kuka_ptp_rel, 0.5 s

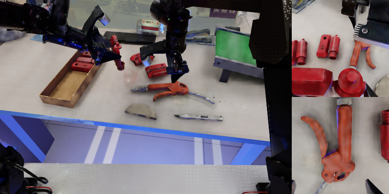R joints 32 120 108 -76 1 -63, 346 -82 91, 0 0 -100, 99 11 0, 78. L joints -11 90 62 -18 44 38, 366 101 162, 33 -78 -53, -92 -39 0, 68. Camera -143 -15 491, 69 3 -73, 2 -100 -2

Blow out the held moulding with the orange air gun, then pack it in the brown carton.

R: PTP_REL {A1 -0.16, A2 0.85, A3 -5.41, A4 6.28, A5 0.04, A6 -0.25}
R: GRIP(78.4)
L: GRIP(27.8)
